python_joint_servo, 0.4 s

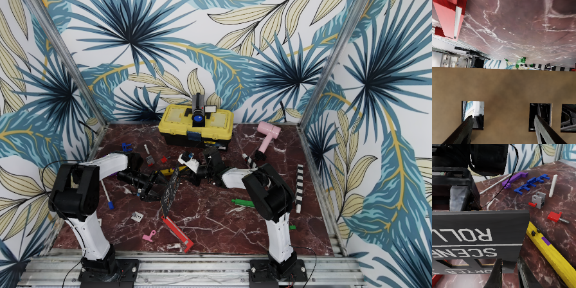R joints 35 116 64 21 -43 -14, 347 75 103, 12 92 -38, 97 -19 -17, 14. L joints -6 109 66 -68 66 -80, 256 121 120, -26 -89 -37, 96 -19 -20, 67. Camera -109 -63 898, 62 -1 -79, 0 -100 2
right.servo_j([0.603, 2.027, 1.117, 0.360, -0.748, -0.237])
right.gripper.move(0.014)
left.servo_j([-0.108, 1.903, 1.153, -1.179, 1.158, -1.388])
left.gripper.move(0.067)

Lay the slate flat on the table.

right.servo_j([0.603, 2.027, 1.119, 0.355, -0.748, -0.237])
right.gripper.move(0.000)
left.servo_j([-0.145, 1.879, 1.118, -1.046, 1.184, -1.485])
